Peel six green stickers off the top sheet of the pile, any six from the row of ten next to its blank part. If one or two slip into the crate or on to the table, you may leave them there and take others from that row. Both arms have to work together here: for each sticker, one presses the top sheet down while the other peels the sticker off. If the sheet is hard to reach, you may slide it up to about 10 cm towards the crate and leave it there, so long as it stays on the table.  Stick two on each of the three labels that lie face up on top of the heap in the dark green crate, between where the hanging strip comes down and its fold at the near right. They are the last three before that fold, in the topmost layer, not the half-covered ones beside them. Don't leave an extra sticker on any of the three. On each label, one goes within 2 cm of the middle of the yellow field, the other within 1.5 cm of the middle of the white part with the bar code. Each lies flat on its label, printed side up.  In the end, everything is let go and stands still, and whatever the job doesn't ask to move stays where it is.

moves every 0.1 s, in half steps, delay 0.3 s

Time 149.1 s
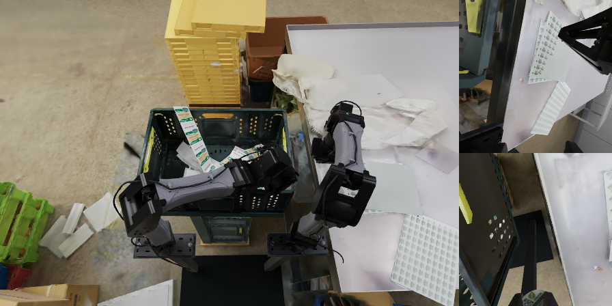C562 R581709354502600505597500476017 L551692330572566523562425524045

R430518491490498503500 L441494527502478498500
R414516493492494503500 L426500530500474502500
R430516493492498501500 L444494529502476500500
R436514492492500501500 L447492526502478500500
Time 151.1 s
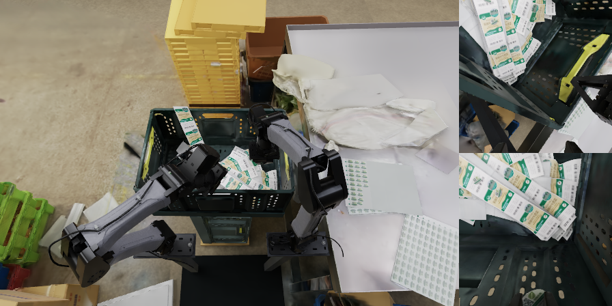C562 R530721357499600502600501499017 L493697335543581540555441559045

R472602502 L481504509501500506500
R469618497 L477502510
R476602491496504499500 L485500510503500504500
R477598493 L489500510
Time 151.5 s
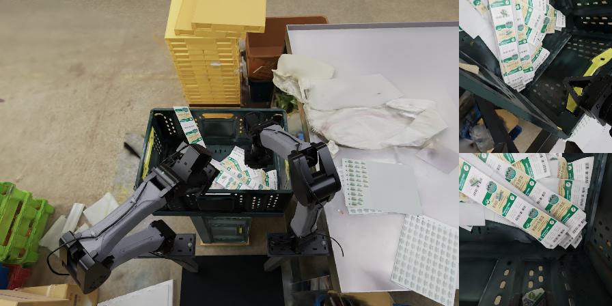C562 R526732358499600502600501500017 L486698335538584539555445563045

R475600494 L493502509
R472616490 L490500512502502502500
R479602483496504499500 L496498511
R479600485496504499500 L498498512
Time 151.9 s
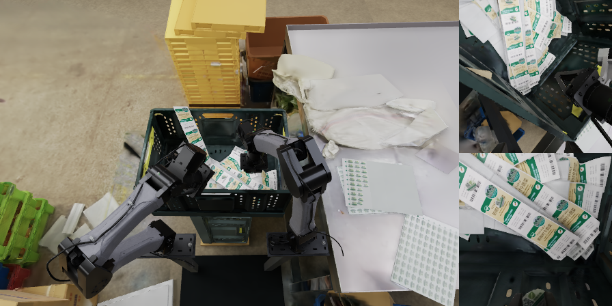C562 R523742359499600501600501500017 L483699335536585539555447564045

R478602489 L500498512504504501500
R476618486 L498496512
R483596482496504499500 L502496514
R485594484 L504496514504502501500
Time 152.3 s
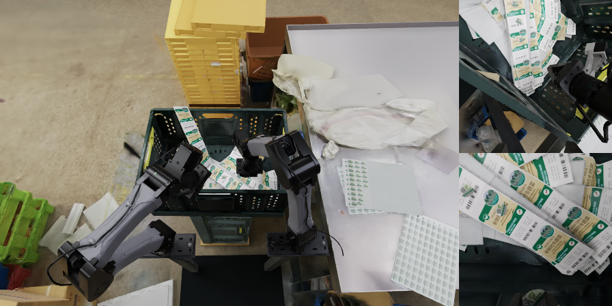C562 R519755359499600501600501500017 L480699334535586538555448565045

R488594488 L504498514
R491604483 L504498516
R493588481 L507496517
R494574485 L507494517
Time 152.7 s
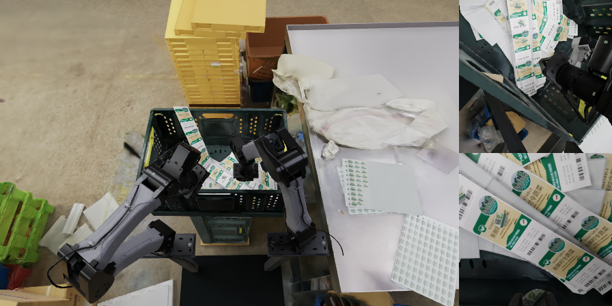C562 R517765359500600501600500500017 L479699334534586538556449565045

R492564489 L509494517506502499500
R494566487 L509494517506502499500
R496564484 L509494517506502499500
R496558484 L509494517
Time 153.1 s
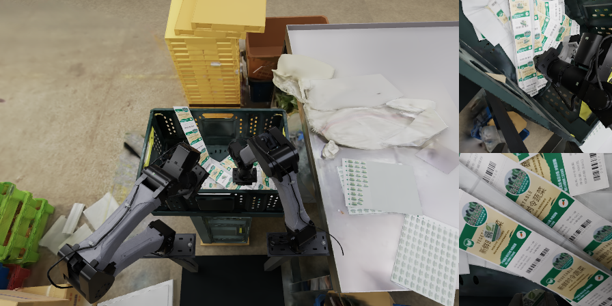C562 R517775359500600500600500499017 L479700333534587537556450566045

R496548484 L509494517
R496546484 L508492515
R497546482 L506492513
R497550480 L505492509
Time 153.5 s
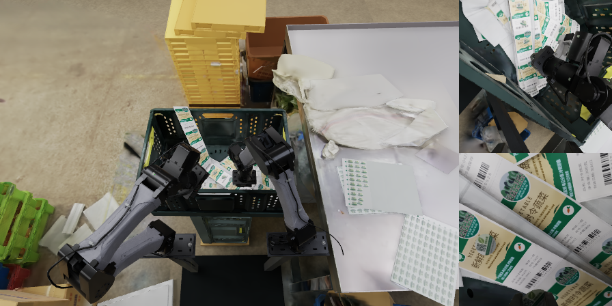C562 R517780359500600500600500499017 L479700334534586537557450565045

R499550478 L503494506
R499544478 L502494502
R499538478 L500496500
R499534478
